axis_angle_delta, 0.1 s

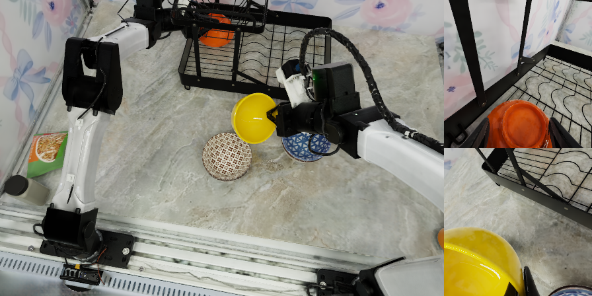R 337 -62 123, 39 61 -69, 57 -75 -33, 6. L 657 146 92, 52 -82 -23, -82 -56 12, 63. Camera -39 -8 718, 42 7 -91, 16 -99 0

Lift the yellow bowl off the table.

right position: 0.6 2.5 4.2; rotation: 0.58 -0.82 0.03 18.2; gripper: 0.0
left position: 0.0 1.1 0.5; rotation: -0.08 -0.22 0.97 0.2; gripper: 7.0
